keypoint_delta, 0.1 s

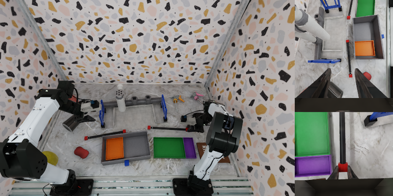R 269 815 433, -46 89 1, 6 2 100, 22. L -274 649 422, 54 82 18, 12 14 -98, 52. Camera 873, 1 77 64, 100 -1 0

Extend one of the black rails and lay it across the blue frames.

R501501502500499522497498479 L500500500499499504501500496
